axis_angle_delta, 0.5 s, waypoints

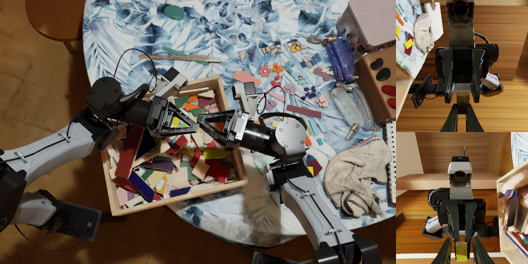R 283 -5 241, 6 100 0, -1 0 -100, 28. L 265 13 243, -3 -100 -1, 1 -1 100, 11. Camera 91 -43 984, 22 5 -97, 24 -97 0

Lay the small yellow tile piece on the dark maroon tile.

right position: 0.0 0.0 0.1; rotation: 0.62 -0.78 -0.03 0.2; gripper: 0.8
left gripper: 0.7
